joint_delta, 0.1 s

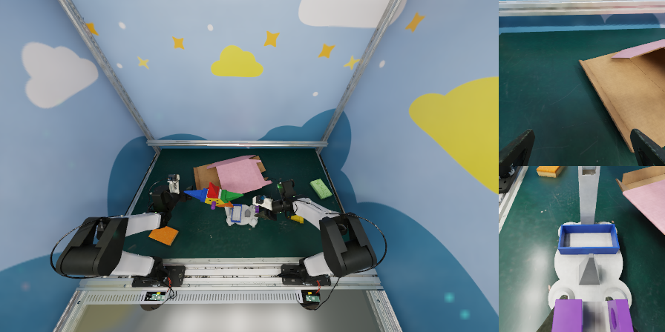R joints 15 88 41 -21 -52 -61, 250 -107 77, 4 82 -57, 100 -6 -1, 33. L joints -3 88 24 38 1 0, 388 289 79, 90 -5 -44, -5 -100 2, 92. Camera -52 -56 800, 63 -2 -78, -1 -100 2

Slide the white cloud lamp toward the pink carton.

R449582609342488339467
